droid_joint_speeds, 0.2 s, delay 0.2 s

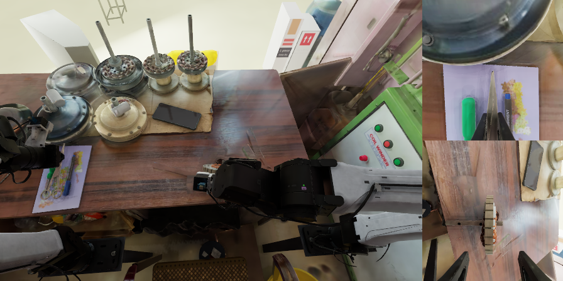R joints 78 87 70 -49 29 -16, 155 -42 160, 54 24 -80, 84 -12 53, 58. L joints 29 82 43 -28 12 24, 284 485 49, 43 1 -90, 4 -100 1, 13. Camera -26 36 652, 50 -6 -86, -6 -100 4

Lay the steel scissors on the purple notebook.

[0.01, 0.00, 0.00, -0.01, 0.00, 0.02, 0.39, 0.01, 0.01, 0.02, -0.01, 0.01, 0.01, 1.00]
